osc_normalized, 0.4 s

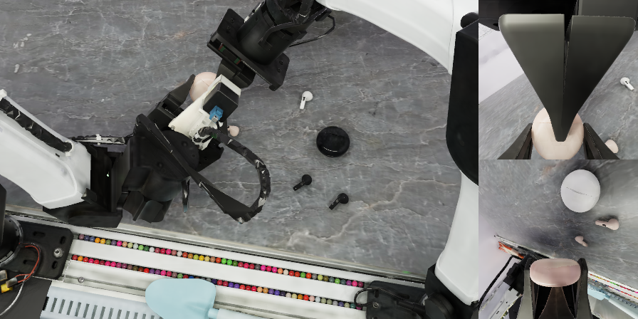R 224 37 121, -26 57 -78, -26 -82 -51, 0. L 224 52 99, 96 -18 -19, -26 -82 -51, 49. Camera -148 -61 695, 43 8 -90, 17 -99 0

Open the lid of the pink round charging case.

[0.076, -0.010, -0.011, 0.006, 0.001, 0.014, 1.00, 0.000, 0.000, 0.000, 0.000, 0.000, 0.000, 0.83]
